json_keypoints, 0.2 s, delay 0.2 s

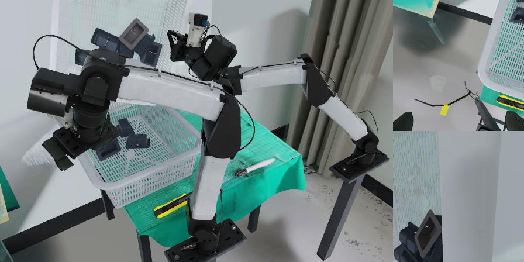R 438 160 403, 94 9 33, 18 -95 -25, 17. L 163 537 302, 43 19 -88, 37 -93 -2, 92. Camera -435 606 781, 68 -41 -60, -52 -86 0
{"right": {"points": [325.0, 148.9, 363.8, 434.6, 177.7, 407.6, 441.3, 142.5, 398.3]}, "left": {"points": [111.8, 514.8, 408.4, 183.8, 484.8, 301.3, 142.5, 589.2, 303.2]}}

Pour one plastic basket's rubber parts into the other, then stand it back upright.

{"right": {"points": [328.0, 164.1, 333.7, 427.2, 183.2, 399.1, 429.7, 163.4, 398.1]}, "left": {"points": [111.9, 514.9, 408.4, 183.9, 484.9, 301.4, 142.8, 589.2, 303.2]}}
